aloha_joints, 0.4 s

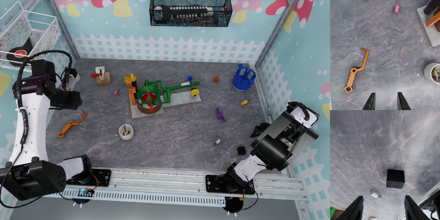R joints -48 87 57 -73 -17 34, 169 -416 78, 7 36 -93, -99 -8 -10, 51. L joints 16 61 70 -73 10 20, 232 337 227, 46 -5 -88, -12 -99 0, 27. Camera -198 -32 845, 56 2 -83, 5 -100 1
[0.273, 1.066, 1.228, -1.269, 0.181, 0.351, 0.29, -0.831, 1.523, 0.999, -1.275, -0.298, 0.602, 0.55]

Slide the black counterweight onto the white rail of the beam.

[0.280, 1.069, 1.224, -1.245, 0.207, 0.367, 0.29, -0.831, 1.565, 0.975, -1.313, -0.268, 0.633, 0.57]
